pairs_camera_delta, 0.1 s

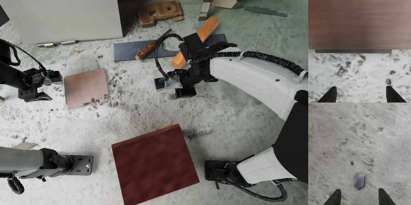R 76 -42 569, -39 34 86, -19 -94 28, 48. L -430 -46 575, 13 26 96, 27 92 -29, 65. Camera 597, -1 -27 -96

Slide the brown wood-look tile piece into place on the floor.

R: position x=+2 y=+2 z=+7 rotation rx=+0.5 ry=+1.7 rz=+6.1 grip=-1 | L: position x=+4 y=+14 z=+13 rotation rx=+0.6 ry=-0.2 rz=+0.0 grip=+1
